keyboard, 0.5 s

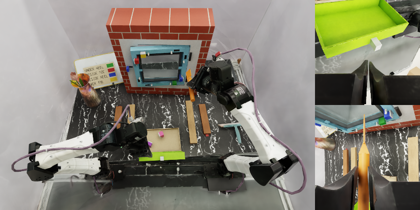R 131 626 490, -35 51 79, 83 56 0, 18. L -61 758 218, 49 85 18, 86 -50 3, 0. Camera 964, -3 85 52, 100 4 0

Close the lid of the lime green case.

R> d40 f14 w1 k2 q5 l19 x18 L> w1
